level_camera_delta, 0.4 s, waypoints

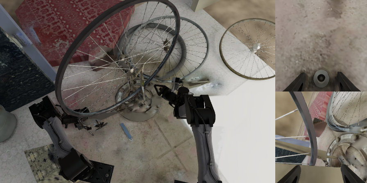R 128 980 459, -64 30 71, 52 85 10, 72. L -345 1179 329, 57 77 30, 47 -1 -88, 57. Camera 1194, 0 91 41, 100 0 0

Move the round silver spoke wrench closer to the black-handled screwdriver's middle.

R499489505503499500501 L500500500500500500501
